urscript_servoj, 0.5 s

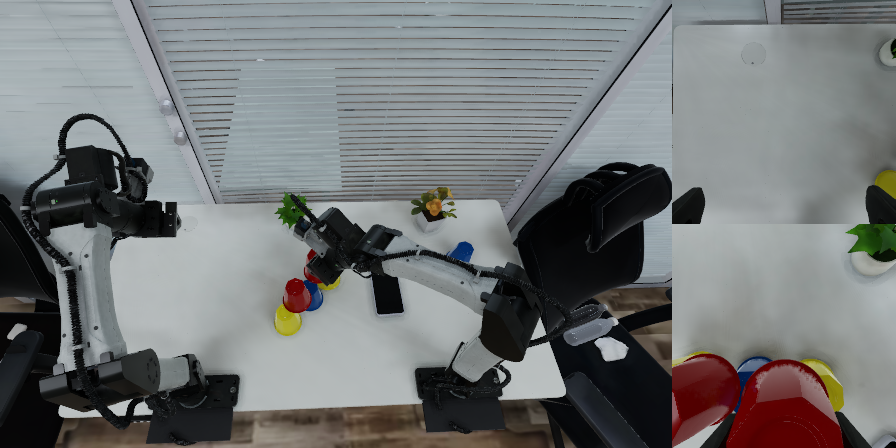R joints 52 92 74 -39 -1 -1, 253 17 156, 32 43 -84, 80 -60 0, 56. L joints 13 77 99 -85 7 12, 273 353 309, 48 -1 -88, -1 -100 1, 94. Camera -151 8 926, 56 -4 -83, -4 -100 2
servoj([0.9107, 1.6108, 1.3000, -0.6887, -0.0102, -0.0112]) # right
rq_move(104) # right
servoj([0.2335, 1.3357, 1.7313, -1.4774, 0.1263, 0.2063]) # left
rq_move(0) # left

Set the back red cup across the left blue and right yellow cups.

servoj([0.9136, 1.5989, 1.2043, -0.5846, -0.0017, -0.0027]) # right
rq_move(109) # right
